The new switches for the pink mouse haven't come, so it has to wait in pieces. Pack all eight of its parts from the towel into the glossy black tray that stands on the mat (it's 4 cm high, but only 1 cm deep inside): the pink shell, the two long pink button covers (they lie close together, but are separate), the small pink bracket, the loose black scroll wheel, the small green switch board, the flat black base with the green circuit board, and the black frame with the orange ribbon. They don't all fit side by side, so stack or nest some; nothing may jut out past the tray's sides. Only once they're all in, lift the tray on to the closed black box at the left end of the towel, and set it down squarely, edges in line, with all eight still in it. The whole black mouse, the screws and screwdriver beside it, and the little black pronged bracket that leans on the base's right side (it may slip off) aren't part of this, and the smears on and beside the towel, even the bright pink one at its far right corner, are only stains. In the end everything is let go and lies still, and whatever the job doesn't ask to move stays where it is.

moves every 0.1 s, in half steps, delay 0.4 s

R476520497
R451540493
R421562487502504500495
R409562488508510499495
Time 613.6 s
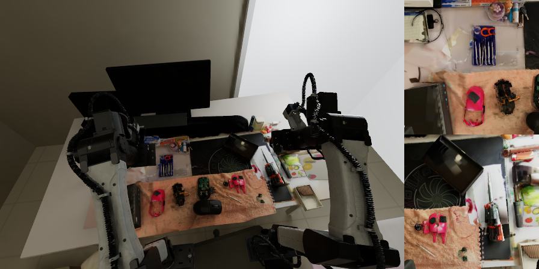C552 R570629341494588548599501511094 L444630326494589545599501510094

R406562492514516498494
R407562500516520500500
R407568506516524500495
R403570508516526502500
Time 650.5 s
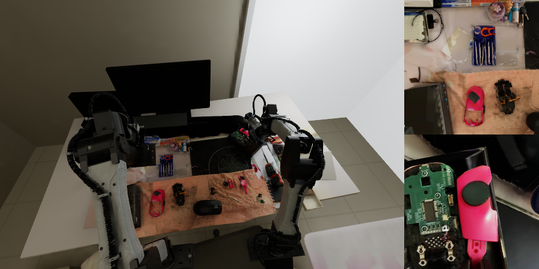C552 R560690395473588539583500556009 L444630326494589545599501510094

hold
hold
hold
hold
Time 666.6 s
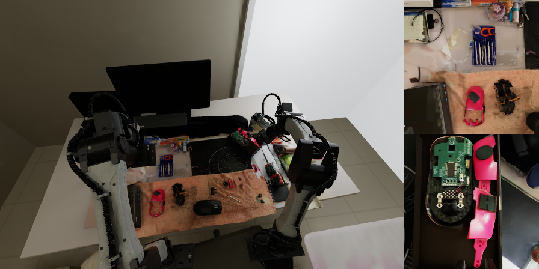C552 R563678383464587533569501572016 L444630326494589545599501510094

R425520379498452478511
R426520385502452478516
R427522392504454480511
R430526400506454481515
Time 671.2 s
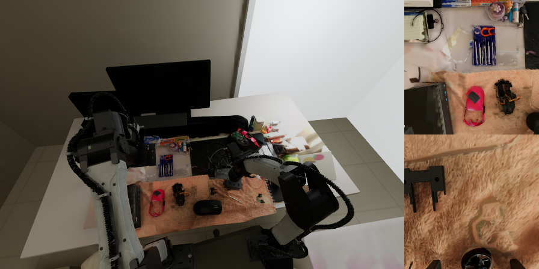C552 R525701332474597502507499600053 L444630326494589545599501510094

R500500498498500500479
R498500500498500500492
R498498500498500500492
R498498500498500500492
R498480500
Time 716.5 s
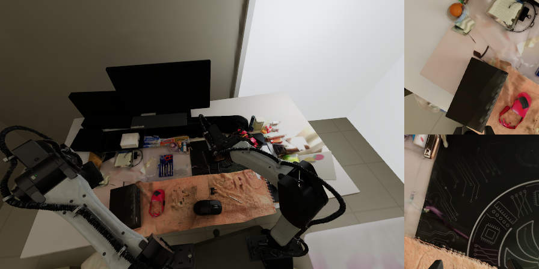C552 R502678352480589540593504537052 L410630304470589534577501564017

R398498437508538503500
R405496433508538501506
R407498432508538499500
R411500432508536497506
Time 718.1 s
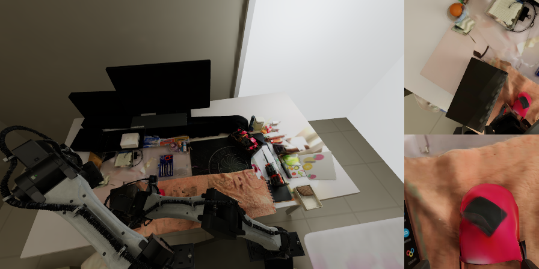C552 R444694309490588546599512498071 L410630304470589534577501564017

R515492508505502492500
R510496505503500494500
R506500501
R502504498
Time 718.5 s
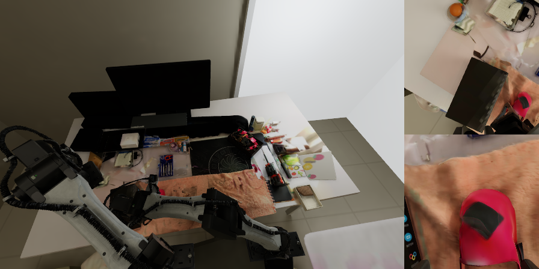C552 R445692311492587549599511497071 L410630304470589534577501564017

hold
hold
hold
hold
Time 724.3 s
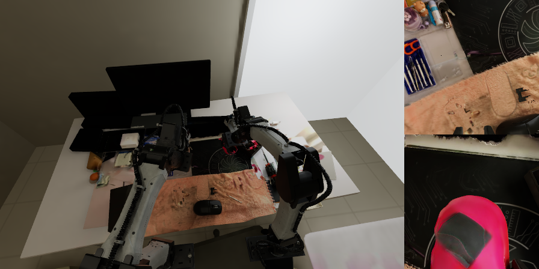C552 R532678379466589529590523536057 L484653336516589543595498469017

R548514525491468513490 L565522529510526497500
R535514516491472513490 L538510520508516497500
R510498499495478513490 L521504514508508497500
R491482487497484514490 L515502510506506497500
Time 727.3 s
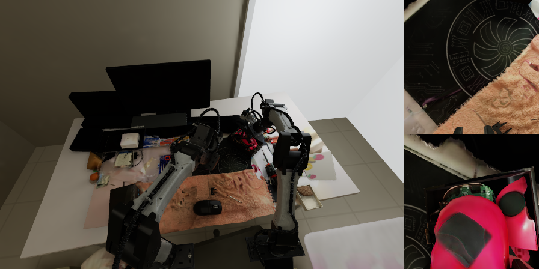C552 R552690395450586513575535556057 L507663345529586542582500442017

R504496502
R504494500
R504490500
R504490500
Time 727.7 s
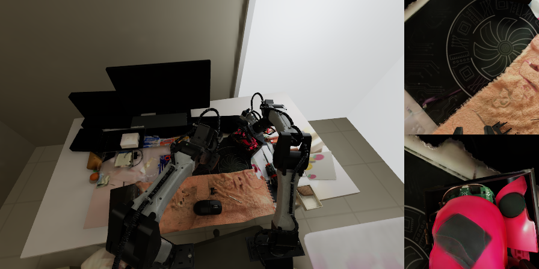C552 R552691395451586514576533556067 L507663345529586542582500442017

R502490500
R502466500502504498500
R500444498502508496500
R500408498505512494500
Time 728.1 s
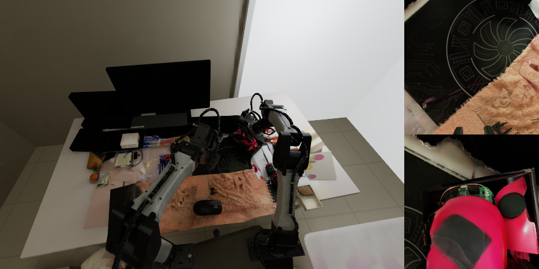C552 R552691395452587515576532557067 L507663345529586542582500442017

R498382498507516493500
R518372482509518491500
R538378464507520491500
R573410438505524490500 L525510511500502500500
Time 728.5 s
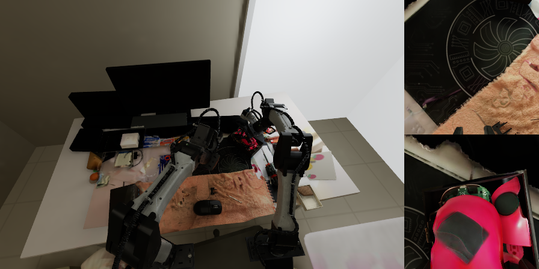C552 R553686396455587518578529555067 L507663345529586542582500442017

R599446418501526490500 L552518524500504500500
R627476409499528490500 L592528546502508500500
R636480418503526488500 L617518571508508497500
R631474426509522487500 L633502593517506494500
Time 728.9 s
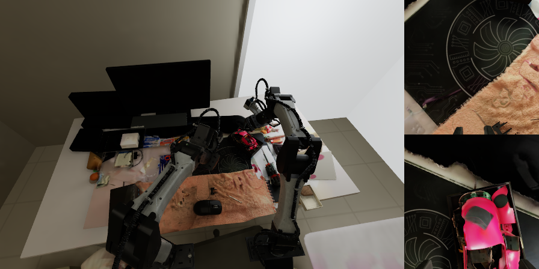C552 R555665393460587530583520552067 L507664345529586541582500442017

R626468429514518483500 L634494599519504492500
R621466425514516483500 L628496596517502492500
R619468420514514483500 L623500592515502492500
R608474411514514483500 L616502585515502494500
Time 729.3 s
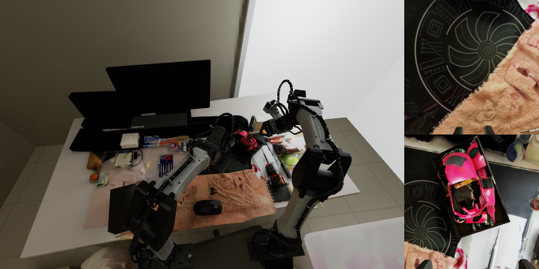C552 R576660376470589534592517536067 L524675348530590531576497435017

R597480400512512483500 L612504581513504495500
R572486413510508485500 L605508574510504497500
R554486431509504487500 L596516565508504499500
R528498465505498492500 L562534543
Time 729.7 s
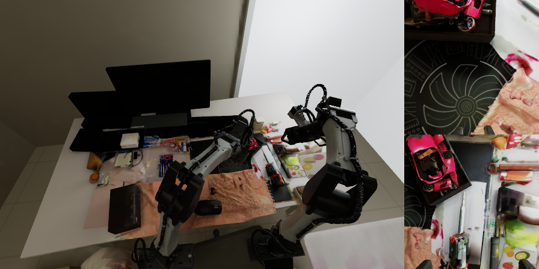C552 R596653362482588544597508524067 L544679360534588532572498430017

R513506487 L535546528502500502500
R506510503500494500500 L508532515
R504510504 L502508518
R504510504 L504488521508496499500
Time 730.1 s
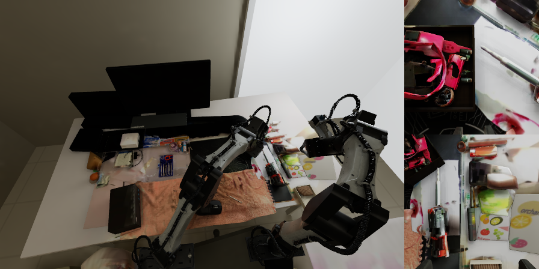C552 R605649348492587549599500516067 L562684370539586534568499427017

R504510504 L504484521508496497500
R506510505 L504482521508496497500
R504510504 L504482521508496497500
R504508504 L504482521508496497500
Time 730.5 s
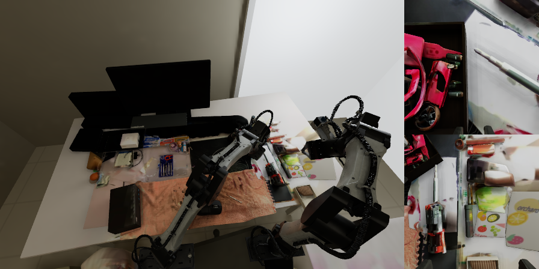C552 R606649347492587549598499517067 L563690369536588531567498426017

R501508506 L504486519506498497500
R499506506 L502492514
R499504506 L501498510
L500504504
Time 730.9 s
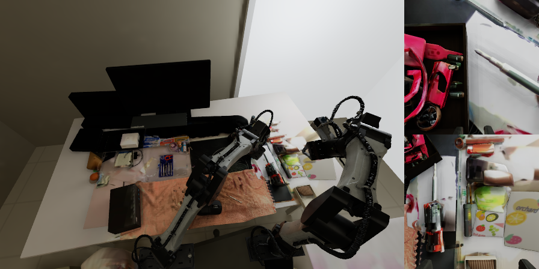C552 R606650347492587549598498519067 L563689370536587532568499426017

L500506502
hold
hold
hold
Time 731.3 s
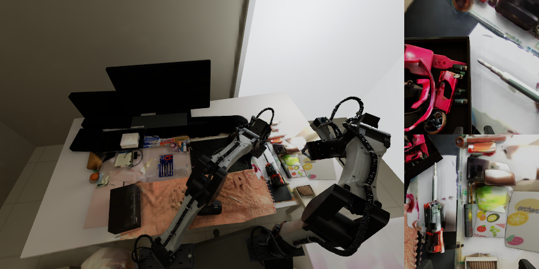C552 R606651348491587549598500519067 L564687371537586534568500427017

hold
hold
L502506504502498500500
L503514510502496502500
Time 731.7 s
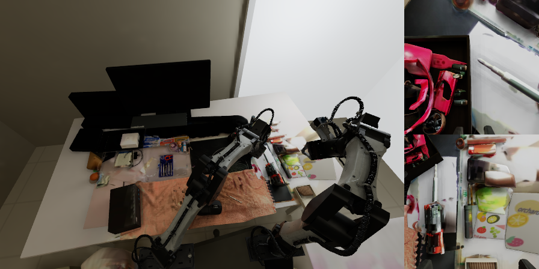C552 R606651348491587549598500519067 L564688371537586534568500427017

L503524508
L502532504
L498524500
L496516498
L495516493
L495518491
L493528489
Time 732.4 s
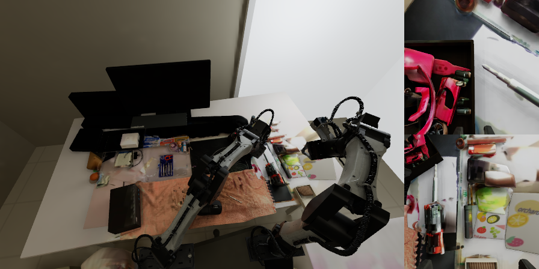C552 R606651348491587549598500519067 L565690373537586536569501427017

L493536489496498504500
L493538491496498504500
L495532493
L494522495
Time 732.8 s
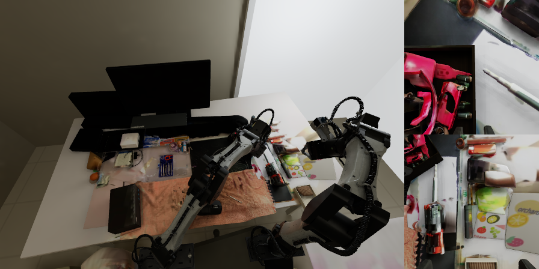C552 R606651348491587549598500519067 L565690374537585537569501427017

L495522491
L493522491
L493522489
L493520491
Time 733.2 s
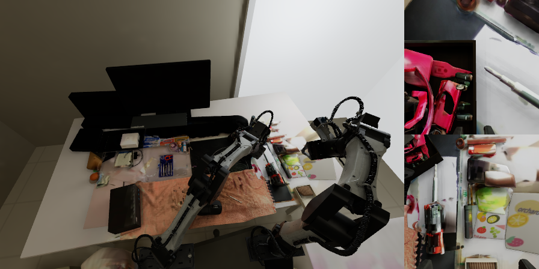C552 R606651348491587549598500519067 L565692374537585537569501428017

L493520489496500504500
L493514491
L496508496
hold
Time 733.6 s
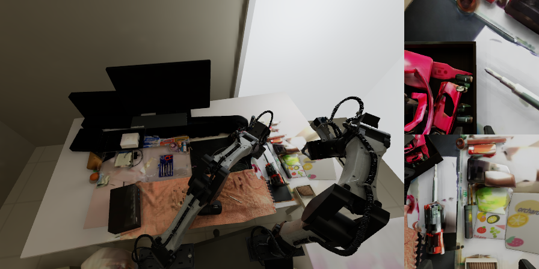C552 R606651348491587549598500519067 L565693374537585537569501428017

hold
hold
L498500498498500500483
L498500498498500500483
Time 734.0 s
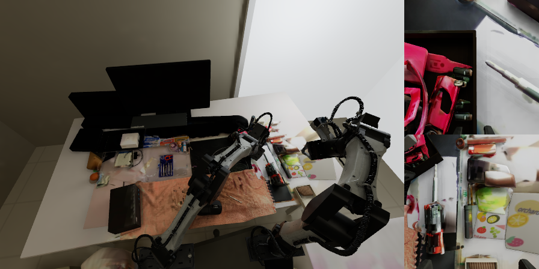C552 R606651348491587549598500519067 L564695373536586536569501428017

hold
hold
hold
hold
hold
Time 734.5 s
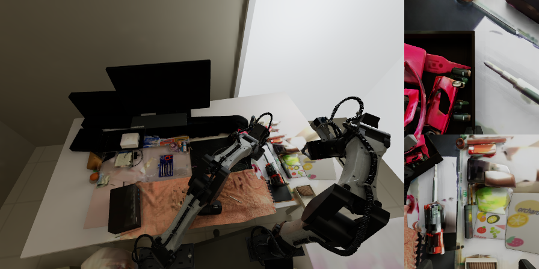C552 R606651348491587549598500519067 L564695373536586536569501428002

hold
L498488498
L498474498
L494458497500498500499
L490442497500496500499
L473424493502482500499
L455408489502468498499
L433390483504454498499
L422372481508446497499
L417364487515444496499
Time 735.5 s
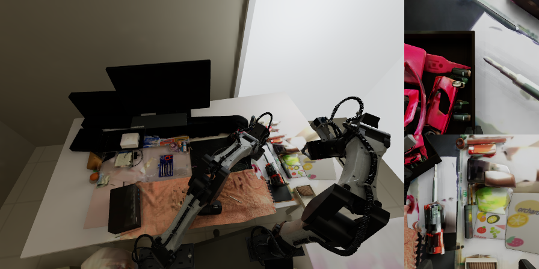C552 R606651348491587549598500519067 L563695372535587534570500429002

L418358497521442492499
L408370498521440492499
L396386497521436494499
L384406495519434496499
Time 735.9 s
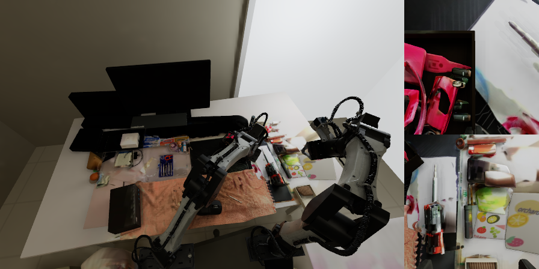C552 R606651348491587549598500519067 L552690366523591535584500446002

L376420495518432498499
L376424495520432498499
L376426493520432498499
L376424491522432498499
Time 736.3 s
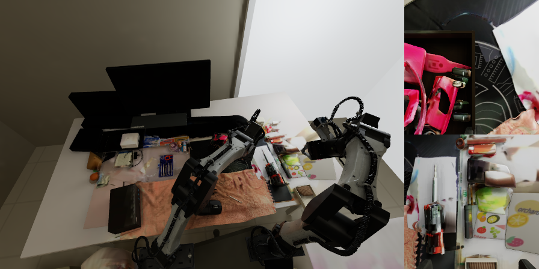C552 R606651348491587549598500519067 L539681362512590541595501470002

L374426490522432500499
L373430486520432500499
L371436482518432502499
L368440476516432504499
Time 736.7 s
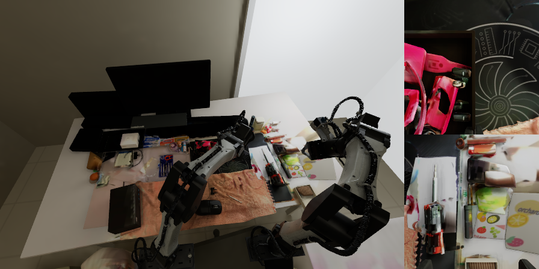C552 R606651348491587549598500519067 L522679359497590543600503501002

L366444471515434506499
L367446465515434508499
L367448462515434510499
L368450460513436509499
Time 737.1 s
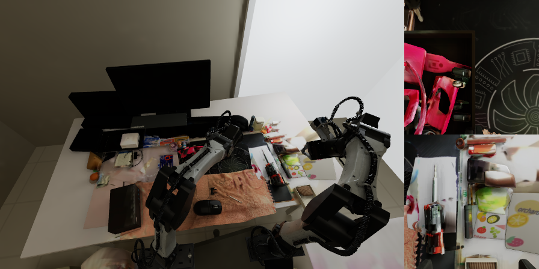C552 R606651348491587549598500519067 L506677356483589542594503533002

L368454456511436509499
L368456452511436511499
L369458448509436511499
L371460444507438513499
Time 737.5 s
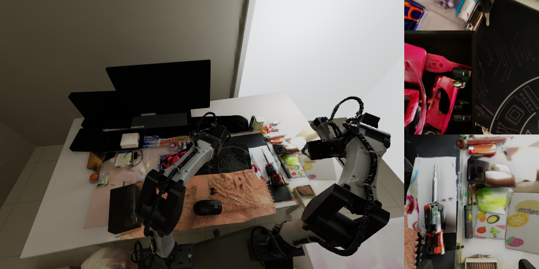C552 R606651348491587549598500519067 L489676352471589536579502561002

L372460440507438513499
L372462438504440515499
L374462434502440514499
L375466432500440514499
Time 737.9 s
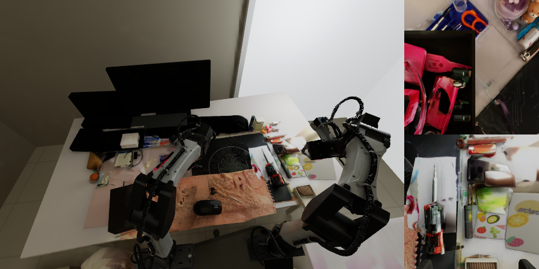C552 R606651348491587549598500519067 L472675347461588525556501583002

L377468430500442514499
L379472427498442514499
L383472425497444514499
L391472426497446514499
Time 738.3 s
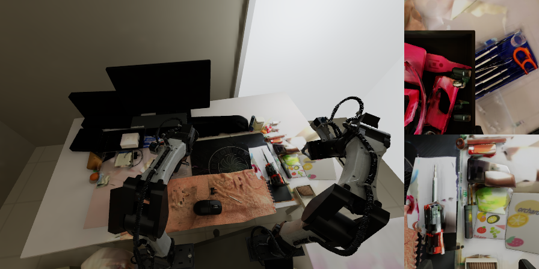C552 R606651348491587549598500519067 L455675342455588512526501597002

L398476425495448513499
L417478433493458513499
L434480441491468511499
L459480453489482511499
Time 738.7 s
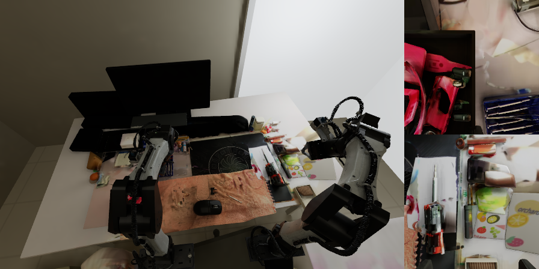C552 R606651348491587549598500519067 L437676335453588498494499600002

L478480463487492511499
L487480468487498509499
L489480471487500509499
L489480471487500509499
